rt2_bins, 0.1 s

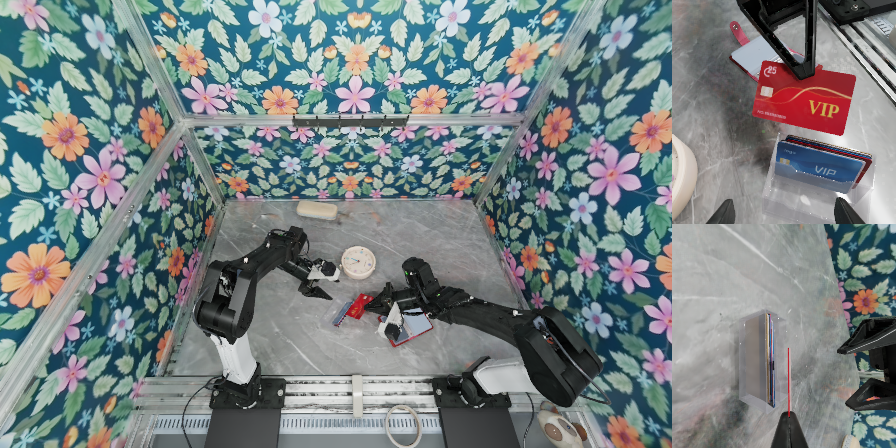R 202 -33 121, -1 88 -48, 35 45 82, 0. L 260 78 128, -27 -79 -55, -94 34 -3, 60. Camera -110 62 911, 62 0 -78, 0 -100 0

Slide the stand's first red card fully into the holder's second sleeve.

0 129 125 128 138 120 128 255 129 121 127 130 127 122 56
